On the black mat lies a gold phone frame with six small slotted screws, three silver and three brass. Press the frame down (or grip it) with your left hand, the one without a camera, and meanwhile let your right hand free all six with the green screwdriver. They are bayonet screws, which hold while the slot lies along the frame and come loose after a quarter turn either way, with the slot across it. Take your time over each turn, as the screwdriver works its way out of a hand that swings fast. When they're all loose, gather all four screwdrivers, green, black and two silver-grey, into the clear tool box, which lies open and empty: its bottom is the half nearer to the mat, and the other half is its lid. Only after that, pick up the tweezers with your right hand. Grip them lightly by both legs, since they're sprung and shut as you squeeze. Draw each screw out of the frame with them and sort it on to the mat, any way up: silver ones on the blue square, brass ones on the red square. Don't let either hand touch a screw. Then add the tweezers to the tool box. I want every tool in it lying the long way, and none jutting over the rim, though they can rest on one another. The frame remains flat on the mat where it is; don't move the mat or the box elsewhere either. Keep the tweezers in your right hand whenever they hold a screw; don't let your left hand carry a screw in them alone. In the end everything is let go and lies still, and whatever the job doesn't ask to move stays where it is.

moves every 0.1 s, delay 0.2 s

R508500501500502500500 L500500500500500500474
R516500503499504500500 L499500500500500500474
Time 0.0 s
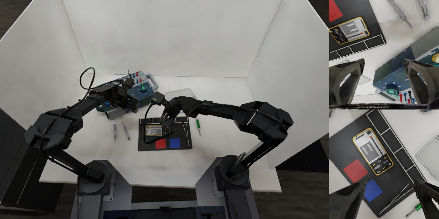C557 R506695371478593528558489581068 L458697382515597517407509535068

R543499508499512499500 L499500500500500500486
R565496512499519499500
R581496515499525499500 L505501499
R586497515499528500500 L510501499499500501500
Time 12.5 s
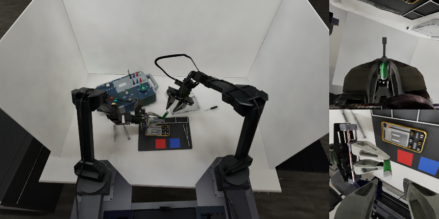C557 R509694379446577467583556493035 L500707375598518509485531594014

R486522487
R488522488
R490523488
R493517490
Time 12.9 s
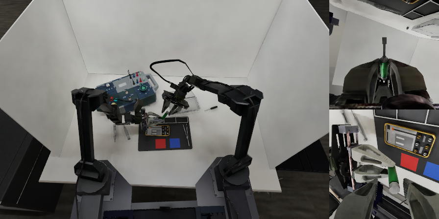C557 R503699377445577467583556494035 L500707375598518509485531594014

R496512492
R500508494
R502506495
R503505495
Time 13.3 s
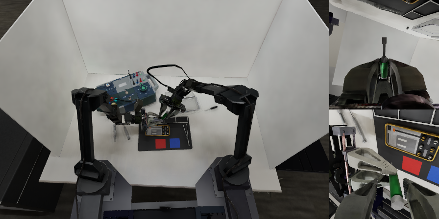C557 R500703375445577467583556494035 L500707375598518509485531594014

R503505495
R503505495
R503505495
R502503497
R501502498
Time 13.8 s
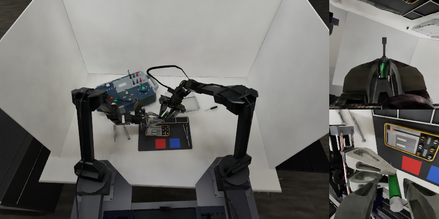C557 R500704374445577467583556493035 L500707375598518509485531594014

hold
hold
hold
hold
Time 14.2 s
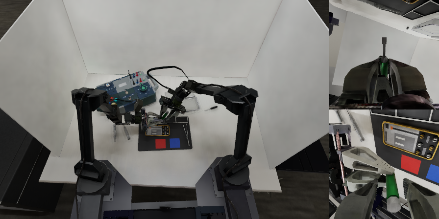C557 R501705374446577466583555493035 L500707375598518509485531594014

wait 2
R500499501500501500465
R500500501500500500465
R501500500499500500480
R500500500499500500488
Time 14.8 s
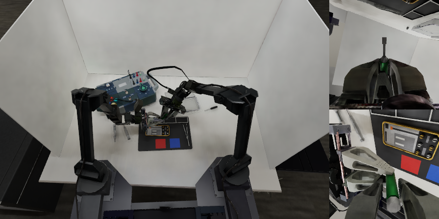C557 R501705374446577466583555493016 L500707375598518509485531594014

R500500501500500500488
R500500501500500500488
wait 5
L500500500500500500522
L500500500500500500522
L500500500500500500516
hold
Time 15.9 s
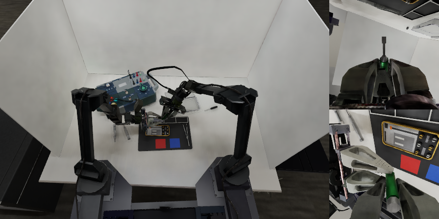C557 R501705374446577466583555493013 L500707375598518510485531594025

hold
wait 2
L496499500
L492499500
L479497500
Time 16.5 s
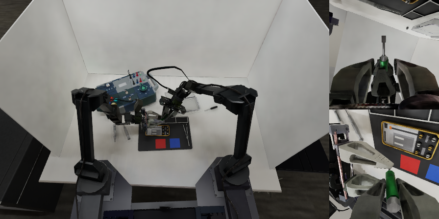C557 R501705374446577466583555493013 L500707375598518509485531594034

R500499500500500499490 L469495499501500501500
R500499496502500490490 L466507500507502514500
R501500494505499481490 L468521500513504527500
R499498490511498473490 L473538500518508537500
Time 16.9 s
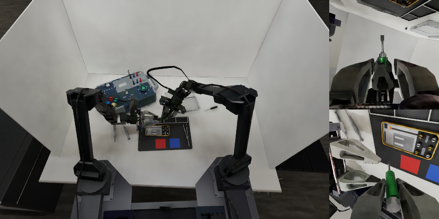C557 R501706374448578466584553492013 L492707375597521509485529595034

R499497489515498469490 L475548500520510540500
R499498489519499470490 L484549499514507528500
R500499491522499472490 L493546498508504515500
R501509494520499479490 L497534497502501506500
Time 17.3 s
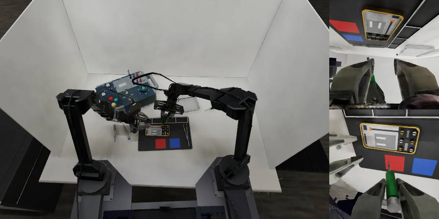C557 R501706370476594476597523494013 L482720376582557510486503599034

R502520496517499485490 L499522497
R504522498510499492490 L500511499
R505521498504499496490 L501506499
R506515498 L501503500
